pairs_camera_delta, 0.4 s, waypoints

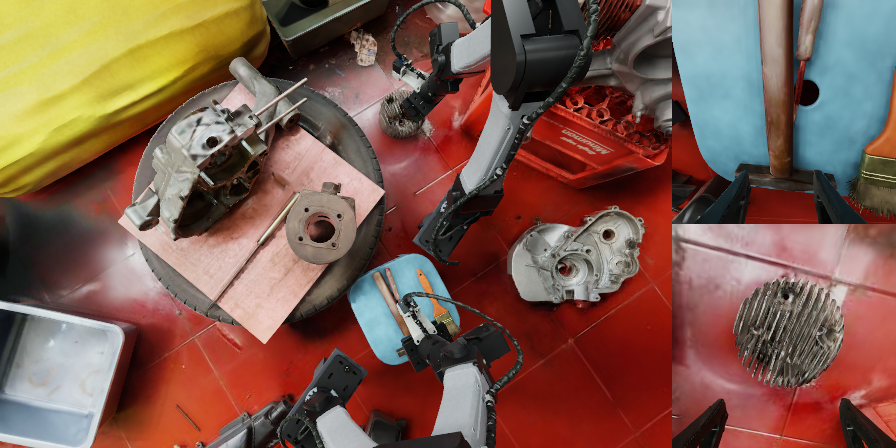R 214 -316 882, -14 -1 99, 69 -72 9, 82. L 182 259 771, -15 5 99, 88 -45 16, 47. Camera 971, 0 -12 -99

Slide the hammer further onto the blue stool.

R: position x=+0 y=-1 z=-1 rotation rx=+0.3 ry=+0.0 rz=-0.6 grip=-1 | L: position x=-6 y=+2 z=+30 rotation rx=+0.0 ry=-0.4 rz=-0.3 grip=+1
